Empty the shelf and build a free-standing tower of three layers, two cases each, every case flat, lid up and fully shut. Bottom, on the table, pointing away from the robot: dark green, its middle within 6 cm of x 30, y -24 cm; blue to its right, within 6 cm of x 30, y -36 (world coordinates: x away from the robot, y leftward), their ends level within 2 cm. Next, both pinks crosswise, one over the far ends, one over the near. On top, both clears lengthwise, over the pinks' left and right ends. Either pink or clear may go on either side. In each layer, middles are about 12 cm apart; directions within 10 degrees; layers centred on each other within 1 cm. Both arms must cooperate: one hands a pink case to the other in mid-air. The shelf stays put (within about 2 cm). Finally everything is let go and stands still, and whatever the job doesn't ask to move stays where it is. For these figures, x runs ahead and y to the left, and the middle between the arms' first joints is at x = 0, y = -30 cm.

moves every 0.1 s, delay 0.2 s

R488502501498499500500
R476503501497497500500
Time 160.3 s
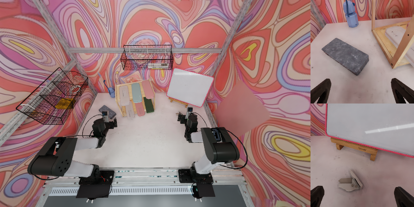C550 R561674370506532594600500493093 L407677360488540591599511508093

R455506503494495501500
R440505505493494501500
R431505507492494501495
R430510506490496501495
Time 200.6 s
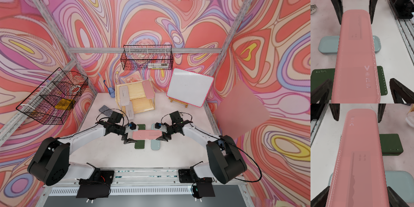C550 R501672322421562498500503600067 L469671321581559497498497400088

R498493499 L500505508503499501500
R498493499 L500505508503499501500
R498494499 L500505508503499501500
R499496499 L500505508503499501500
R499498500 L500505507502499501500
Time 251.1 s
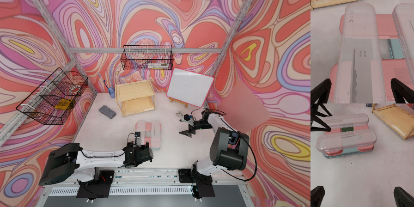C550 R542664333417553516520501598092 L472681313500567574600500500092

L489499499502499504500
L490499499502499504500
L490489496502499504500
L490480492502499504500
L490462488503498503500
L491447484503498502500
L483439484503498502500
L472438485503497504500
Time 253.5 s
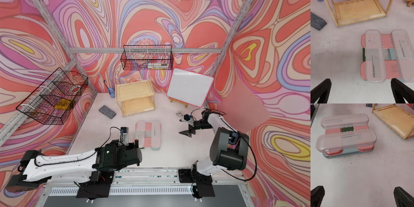C550 R542664333417553516520501598092 L460651306499567574600501500092

L493495501
L493495501
L493495501
L493495501
L493495501
L493495501
L494496501
L496497501
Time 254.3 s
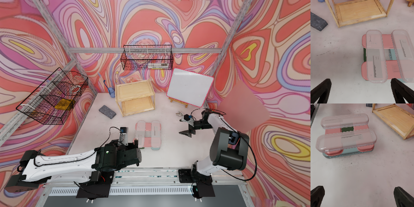C550 R542664333417553516520501598092 L459650306499566575600502500092

L498498500
hold
hold
hold
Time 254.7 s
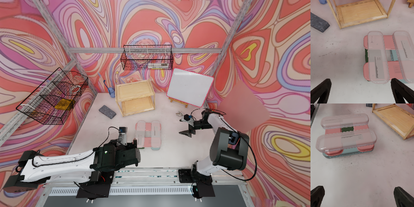C550 R542664333417553516520501598092 L458649306498566575600503501092

hold
hold
hold
hold
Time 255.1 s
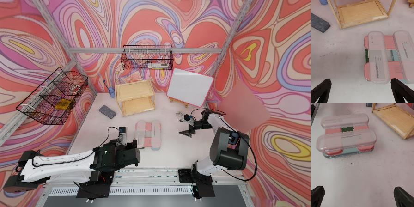C550 R542664333417553516520501598092 L457649307498565576600503501092

hold
hold
hold
hold
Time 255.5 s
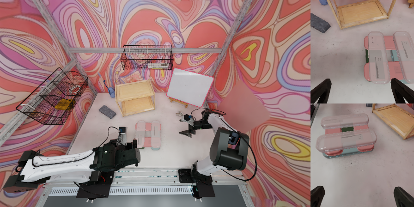C550 R542664333417553516520501598092 L457649307498565576600503501092

hold
hold
hold
hold
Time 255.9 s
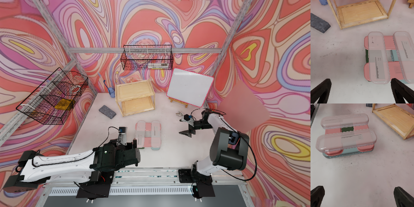C550 R542664333417553516520501598092 L457649307498565576600503501092

hold
hold
hold
hold
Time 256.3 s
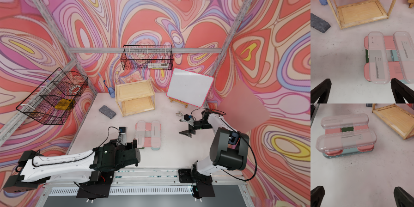C550 R542664333417553516520501598092 L457649307498565576600503501092

done
